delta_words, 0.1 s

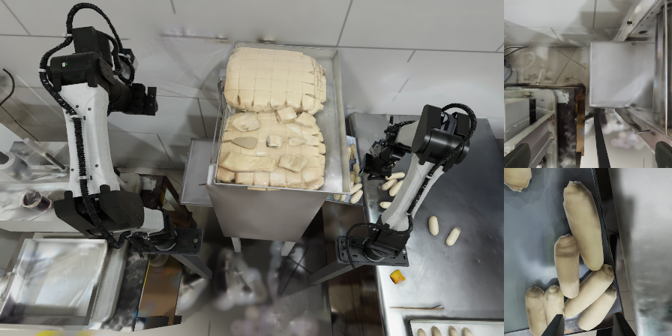R 439 965 469, -22 98 -3, 94 20 -29, 36. L -297 560 471, 0 89 45, 100 2 -4, 94. Camera 1047, 0 89 46, 100 0 0

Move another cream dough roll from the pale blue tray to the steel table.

R left 23 up 6 away 1 tipaway 3 cw 1 tipleft 3 close 1 L right 0
